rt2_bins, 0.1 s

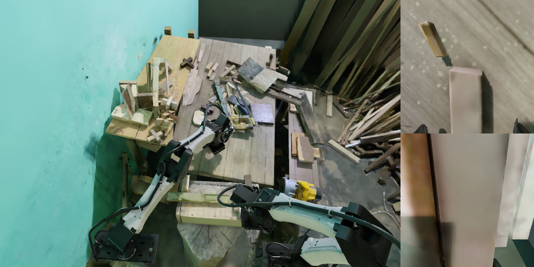R 112 -147 155, 2 -3 -100, 4 -100 3, 30. L 514 -1 38, 28 -9 -96, -79 -59 -18, 62. Camera -125 42 1076, 56 3 -83, 7 -100 1

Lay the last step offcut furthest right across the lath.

0 128 128 128 128 128 128 216 128 128 128 128 128 128 79
